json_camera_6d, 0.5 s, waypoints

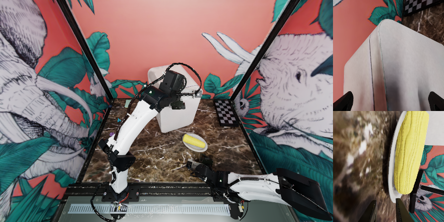R 227 294 744, -2 -36 93, 5 -93 -36, 22. L 83 -90 602, 46 -20 86, 7 98 19, 96. Camera 790, 1 -64 -77
{"right": {"position": [0.227, 0.294, 0.744], "rotation": [-0.998, -0.044, -0.037, 0.054, -0.933, -0.355], "gripper": 0.022}, "left": {"position": [0.083, -0.090, 0.602], "rotation": [0.885, 0.028, -0.464, 0.071, 0.979, 0.193], "gripper": 0.096}}

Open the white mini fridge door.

{"right": {"position": [0.227, 0.294, 0.751], "rotation": [-1.000, 0.027, -0.015, -0.020, -0.928, -0.373], "gripper": 0.021}, "left": {"position": [0.076, -0.078, 0.610], "rotation": [0.901, 0.180, -0.395, -0.105, 0.973, 0.204], "gripper": 0.096}}
